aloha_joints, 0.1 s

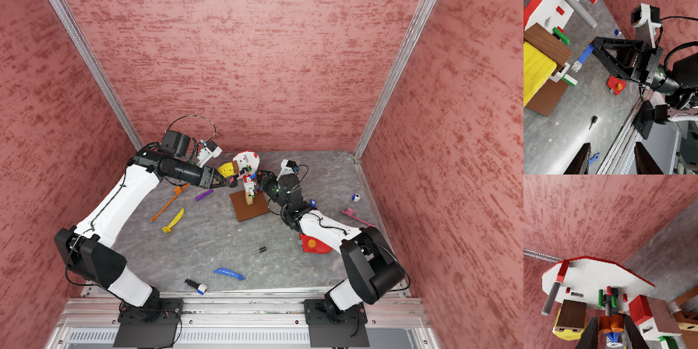R joints 30 87 49 30 -4 66, 405 -53 251, 82 55 -15, 12 -42 -90, 19. L joints -18 93 97 -61 46 -3, 317 66 310, 11 -80 -58, -55 -54 64, 37. Camera -124 -60 889, 64 0 -77, 0 -100 0
[-0.314, 1.629, 1.693, -1.067, 0.806, -0.056, 0.41, 0.529, 1.526, 0.850, 0.527, -0.066, 1.157, 0.21]

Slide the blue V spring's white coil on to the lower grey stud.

[-0.314, 1.629, 1.693, -1.067, 0.806, -0.056, 0.40, 0.531, 1.516, 0.847, 0.533, -0.061, 1.157, 0.00]
